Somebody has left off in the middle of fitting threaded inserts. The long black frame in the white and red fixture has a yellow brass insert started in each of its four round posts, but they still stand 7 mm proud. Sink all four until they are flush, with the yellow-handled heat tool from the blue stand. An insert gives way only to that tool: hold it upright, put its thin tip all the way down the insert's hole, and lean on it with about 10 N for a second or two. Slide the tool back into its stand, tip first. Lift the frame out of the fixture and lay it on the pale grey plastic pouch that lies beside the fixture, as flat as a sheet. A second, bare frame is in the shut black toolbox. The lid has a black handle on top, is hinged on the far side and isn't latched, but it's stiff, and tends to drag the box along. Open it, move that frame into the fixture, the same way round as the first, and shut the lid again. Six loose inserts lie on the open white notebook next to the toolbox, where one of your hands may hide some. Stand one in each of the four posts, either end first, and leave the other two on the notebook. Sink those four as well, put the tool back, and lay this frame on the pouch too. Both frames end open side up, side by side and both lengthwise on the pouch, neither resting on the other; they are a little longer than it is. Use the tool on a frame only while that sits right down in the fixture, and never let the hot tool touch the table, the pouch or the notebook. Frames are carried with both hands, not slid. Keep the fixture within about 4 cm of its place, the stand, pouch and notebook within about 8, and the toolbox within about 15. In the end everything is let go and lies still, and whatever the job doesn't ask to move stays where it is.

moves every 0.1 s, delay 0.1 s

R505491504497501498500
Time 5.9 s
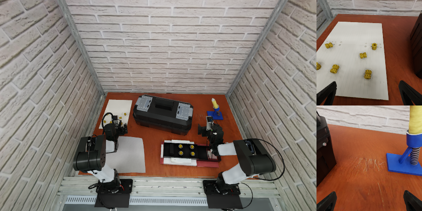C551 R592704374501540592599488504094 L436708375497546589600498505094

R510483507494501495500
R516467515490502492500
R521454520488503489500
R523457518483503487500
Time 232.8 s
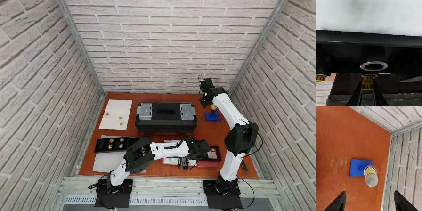C551 R596669396541577548583446515067 L544703332497584555400500495015

L500490499
L500491499
L501493501
L501496501
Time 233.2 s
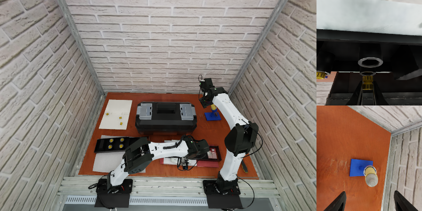C551 R596669396541577548583446515067 L544702331498584554400500495015

L501498502
L502498502
L502498502
L502498502
L502498502
L502498502
L502498501
L501499501
hold
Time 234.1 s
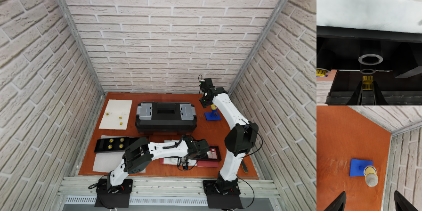C551 R596669396541577548583446515067 L544701332498584554400501495015

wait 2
L501503501
L501506503500499501500
L501506502
L501505501
L500509500
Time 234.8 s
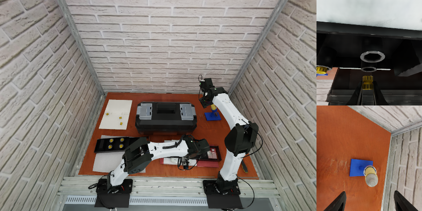C551 R596669396541577548583446515067 L544700332498584555400502494015

L499512500499500503500
L499513501499500503500
L499514501499500504500
L499515501499500504500
L499516502499500504500
L499517502498500504500
L499517502498500504500
L499516502498500504500
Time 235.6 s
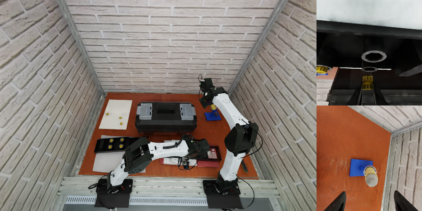C551 R596669396541577548583446515067 L544700332498583555400502494015

L499515502499500504500
L499515501499500504500
L498515501498500504500
L498513501499500503500
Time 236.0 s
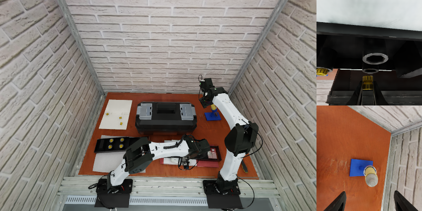C551 R596669396541577548583446515067 L545702332497584555400501494015

L498507501
L499505500
L499505500
L499505500
L499505500
L499505500
L499504500
L499504500
L499497497499501499500
L499490494500501498500
L499490495
L499490495
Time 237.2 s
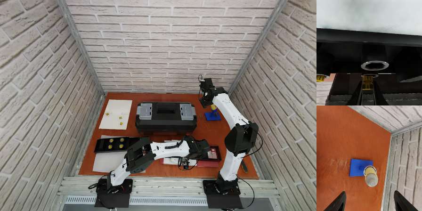C551 R596669396541577548583446515067 L545703333496584555400500494015

L499490495
L499491495
L499490495
L499491495
L499491495
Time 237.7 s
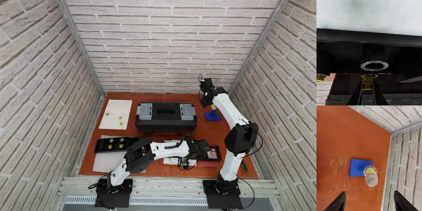C551 R596669396541577548583446515067 L544703332497584555400500494015

L499489497
L500489499
L500493499
L501498499
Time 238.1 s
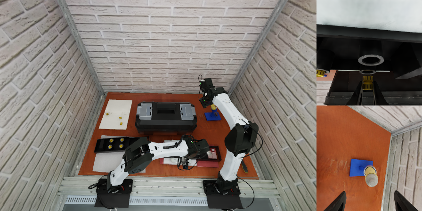C551 R596669396541577548583446515067 L544701332498584555400501494015

hold
hold
hold
hold
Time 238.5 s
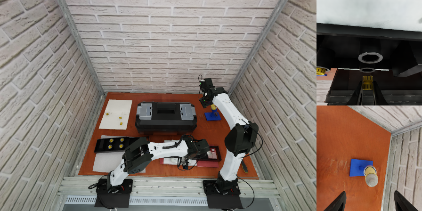C551 R596669396541577548583446515067 L544701332498584555400501494015

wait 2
L501504500
L501507500500501501500
L501507500
L501508500500500502500
L501510500
L501511501
L501513502
L501513503499500503500
L501513503499499503500
L501512504
L500511503
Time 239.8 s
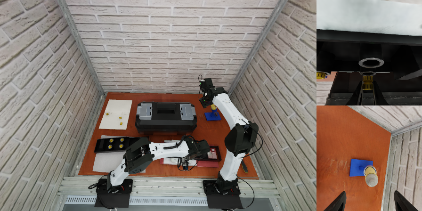C551 R596669396541577548583446515067 L544702331497584554400500495015

L500509503
L500508503
L500508503
L500508503
L500508502
L500507502
